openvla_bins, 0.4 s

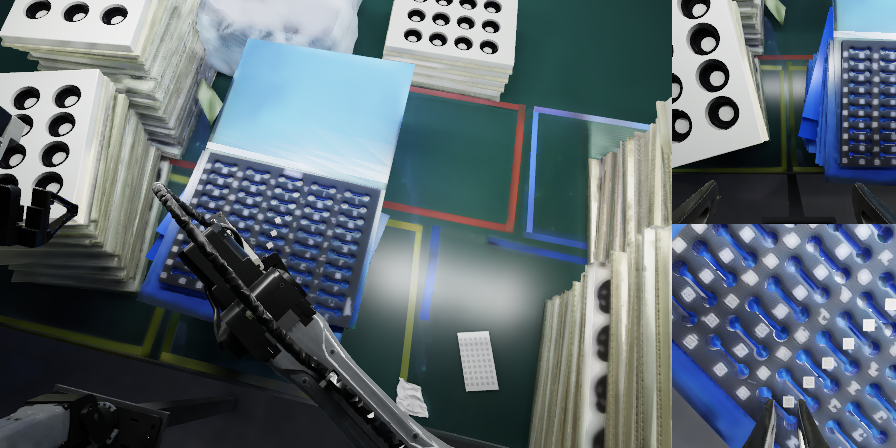R -125 89 644, -22 0 98, 84 -50 19, 18. L -380 -27 532, 12 -11 99, 97 21 -10, 93. Camera 943, 0 -35 -93

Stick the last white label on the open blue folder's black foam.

129 129 131 127 130 127 0 128 128 128 128 128 128 255
